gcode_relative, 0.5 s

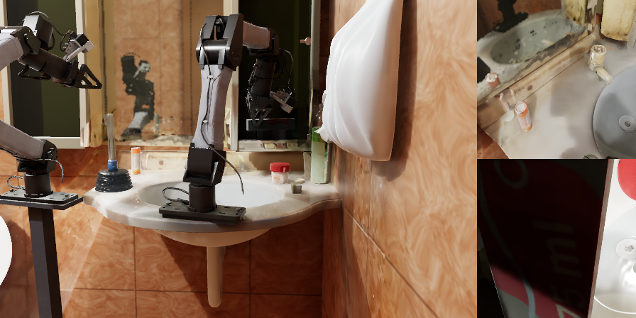R 376 -271 189, 22 21 -95, -88 -38 -29, 35. L 166 157 303, 77 -48 -43, -53 -85 -1, 59. Camera -885 -560 331, 95 26 -20, 26 -96 0

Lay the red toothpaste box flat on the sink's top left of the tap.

T1 G91 G1 X-98.9 Y66.4 Z-6.3 A-3.3 B4.4 C0.2 S24.6
T2 G91 G1 X0.0 Y0.0 Z0.0 A0.0 B0.0 C0.0 S59.8
